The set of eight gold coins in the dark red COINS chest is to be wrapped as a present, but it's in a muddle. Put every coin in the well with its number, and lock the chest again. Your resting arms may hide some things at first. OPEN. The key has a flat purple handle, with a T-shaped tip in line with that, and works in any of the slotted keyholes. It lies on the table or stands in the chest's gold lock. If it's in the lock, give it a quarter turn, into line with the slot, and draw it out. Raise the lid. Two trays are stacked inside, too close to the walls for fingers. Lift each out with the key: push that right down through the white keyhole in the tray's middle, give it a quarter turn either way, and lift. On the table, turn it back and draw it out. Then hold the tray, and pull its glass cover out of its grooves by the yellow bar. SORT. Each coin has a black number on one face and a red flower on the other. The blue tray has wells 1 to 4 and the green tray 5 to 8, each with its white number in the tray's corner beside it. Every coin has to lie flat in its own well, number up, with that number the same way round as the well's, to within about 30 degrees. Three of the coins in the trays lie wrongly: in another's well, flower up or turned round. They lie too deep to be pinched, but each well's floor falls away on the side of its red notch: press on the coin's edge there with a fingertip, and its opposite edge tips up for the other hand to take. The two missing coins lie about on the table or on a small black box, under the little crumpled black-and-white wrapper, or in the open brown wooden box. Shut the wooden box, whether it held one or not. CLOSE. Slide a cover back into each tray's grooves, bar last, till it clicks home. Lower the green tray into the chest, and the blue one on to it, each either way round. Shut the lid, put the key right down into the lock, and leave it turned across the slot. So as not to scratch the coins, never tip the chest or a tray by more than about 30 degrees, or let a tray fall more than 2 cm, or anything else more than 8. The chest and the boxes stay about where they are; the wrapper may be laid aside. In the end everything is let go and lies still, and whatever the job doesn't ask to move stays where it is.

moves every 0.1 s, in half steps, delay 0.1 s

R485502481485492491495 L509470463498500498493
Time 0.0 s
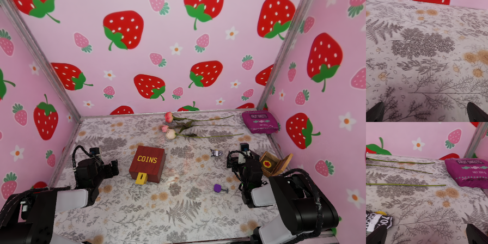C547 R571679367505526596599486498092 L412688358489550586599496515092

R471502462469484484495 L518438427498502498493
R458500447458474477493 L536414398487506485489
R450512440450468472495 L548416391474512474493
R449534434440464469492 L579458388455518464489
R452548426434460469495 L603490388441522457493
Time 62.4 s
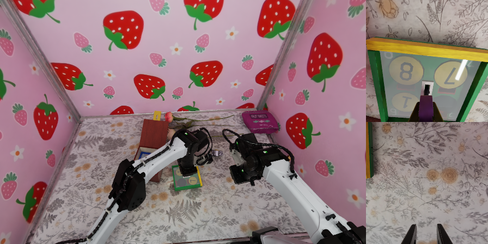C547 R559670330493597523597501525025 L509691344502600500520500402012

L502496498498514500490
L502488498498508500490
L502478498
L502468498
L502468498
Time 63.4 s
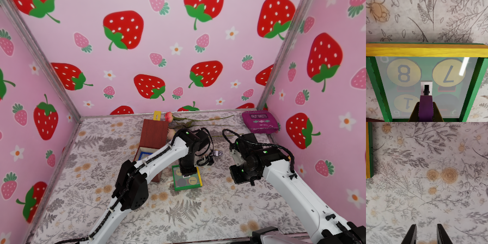C547 R559670330493597523597501525025 L509691344500600499515499401012

L502470498
L502476498
L502482498
L504488498
L504488498
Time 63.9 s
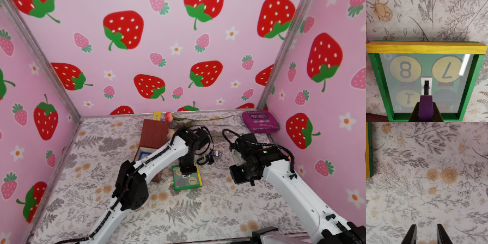C547 R559670330493597523597501525025 L509689344500600499515499401012

L502488498
L502488500
L502488500
L502488500
L502488500
L502488500
L500490500
L502492500
hold
L506506504
L508510507
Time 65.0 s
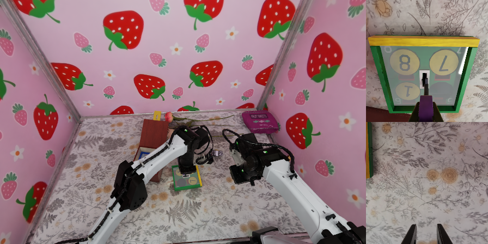C547 R559670330493597523597501525025 L508686343500600499515499401012

L507510509
L508510507
L506510506
L506510504
L504510502
L502510500
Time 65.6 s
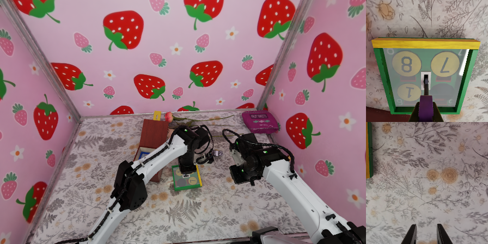C547 R559670330493597523597501525025 L509686344501600500515500401012

L500510498
L498510498
L496510496
L496508496
L498508496
L500504498
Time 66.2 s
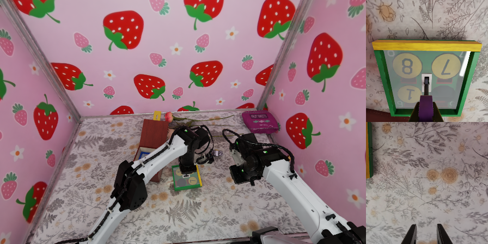C547 R559670330493597523597501525025 L509687344501600500515500401012

L500504500
L498492500
L500480500500500498490
L496440496505476492490
L492406493509452489490
L474382498511432485490
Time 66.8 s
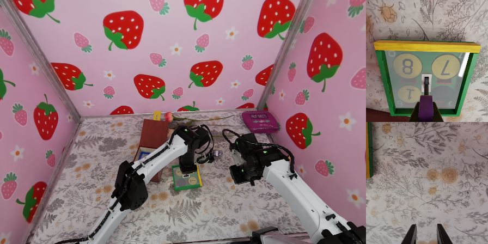C547 R559670330493597523597501525025 L509684344502600500526499404012

L458360505513422481490
L426382518509416487490
L396422528500412496490
L377466533494410502490
L375488531492412503490
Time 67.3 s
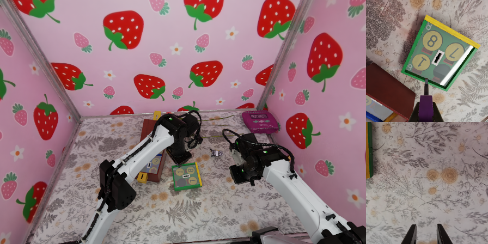C547 R559670330493597523597501525025 L493671348503600502570499428012

L381482529496414502490
L391466538504416498490
L391460540506416498490
L389464538506416498490
L404498529504440500490
